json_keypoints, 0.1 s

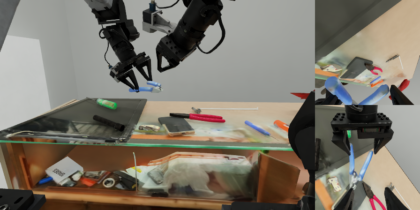R 335 -43 190, 65 43 -62, 74 -55 40, 49. L 410 36 123, 7 -47 -88, 82 -47 32, 73. Camera -140 -53 205, 96 7 -27, 7 -100 -1
{"right": {"points": [256.5, -95.1, 264.2, 309.8, -24.3, 176.3, 360.3, -61.9, 203.4]}, "left": {"points": [401.6, 93.0, 228.2, 447.8, 14.4, 137.5, 371.7, 58.3, 108.0]}}

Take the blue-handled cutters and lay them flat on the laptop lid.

{"right": {"points": [263.8, -78.8, 232.4, 274.5, -19.4, 121.9, 343.5, -45.1, 140.9]}, "left": {"points": [405.5, 150.1, 235.3, 426.7, 89.0, 130.9, 385.9, 118.6, 118.2]}}
